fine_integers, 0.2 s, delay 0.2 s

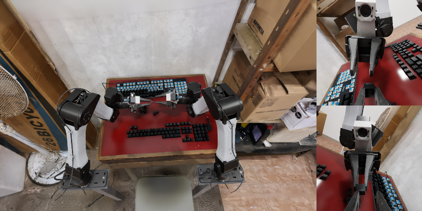R 345 -33 126, 3 100 0, 87 -2 49, 27. L 339 10 110, 3 -100 -3, -89 -1 -45, 16. Camera -164 -28 853, 54 -1 -84, -4 -100 -1
34481,-3326,12628,-9468,-15748,-15907,2696,33895,1003,10975,9970,-15676,15453,1568

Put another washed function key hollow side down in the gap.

34156,-3058,12170,-9472,-15749,-15714,2579,34048,1353,12011,9497,-15768,15919,1266
